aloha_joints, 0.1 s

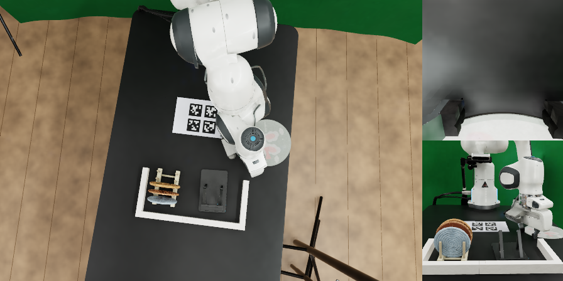R joints 5 31 7 -143 -28 174 -32, 409 139 12, -1 0 -100, -91 -42 1, 60. Camera 582 24 1242, -17 -1 -99, -5 100 0
[0.092, 0.544, 0.126, -2.497, -0.492, 3.039, -0.559, 0.75]

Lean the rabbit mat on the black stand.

[0.122, 0.550, 0.118, -2.491, -0.509, 3.045, -0.565, 0.75]
